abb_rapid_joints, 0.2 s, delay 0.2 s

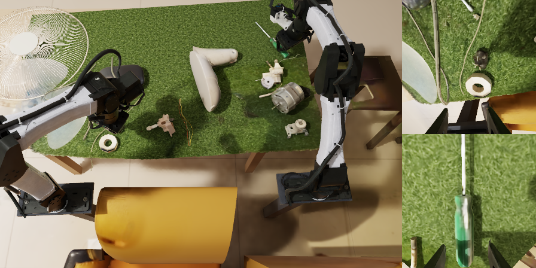R joints 2 141 123 -64 -7 -30, 513 -362 37, 15 13 -98, 54 -84 -3, 45. L joints -48 94 72 -73 -14 -19, 210 230 118, 13 23 -96, -48 -84 -27, 41. Camera -168 -25 1036, 34 -2 -94, -5 -100 1
T_ROB_R: MoveAbsJ [2.0,141.2,123.4,-63.6,-6.7,-29.9], vmax, fine, tool0;
T_ROB_R: g_MoveTo 44.7;
T_ROB_L: MoveAbsJ [-48.1,94.2,72.3,-73.4,-14.3,-18.8], vmax, fine, tool0;
T_ROB_L: g_MoveTo 40.9;

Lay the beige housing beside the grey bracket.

T_ROB_R: MoveAbsJ [2.1,140.0,124.8,-63.8,-6.8,-29.9], vmax, fine, tool0;
T_ROB_R: g_MoveTo 45.0;
T_ROB_L: g_MoveTo 40.8;
